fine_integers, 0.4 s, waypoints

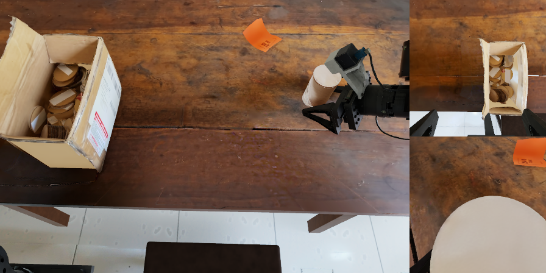R 373 -202 14, 42 72 -55, 85 -53 -5, 87. L 279 357 313, 46 1 -89, 1 -100 -1, 94. Camera 19 18 503, 47 2 -88, 3 -100 -1
37325,-20215,1437,-21181,-11358,-11016,8669,27901,35657,31263,-30400,-49,-7493,9444

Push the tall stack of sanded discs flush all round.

37953,-20650,1702,-21450,-11304,-11492,8594,27890,35660,31267,-30401,-50,-7492,9460
